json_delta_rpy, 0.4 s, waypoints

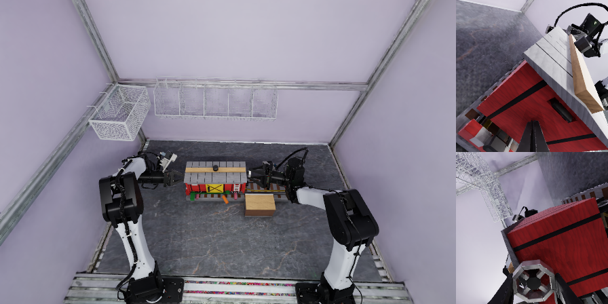R 414 -44 165, 23 97 -10, -39 0 -92, 38. L 403 249 134, 18 -95 -26, -67 -31 67, 0. Camera -51 50 859, 64 1 -77, 3 -100 1

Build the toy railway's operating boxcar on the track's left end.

{"right": {"position": {"x": -3.3, "y": -0.9, "z": -0.1}, "rotation": {"roll": 0.0, "pitch": 0.3, "yaw": 0.9}, "grip": 0.00}, "left": {"position": {"x": 0.1, "y": -0.1, "z": -2.3}, "rotation": {"roll": 0.0, "pitch": 0.4, "yaw": 0.1}}}
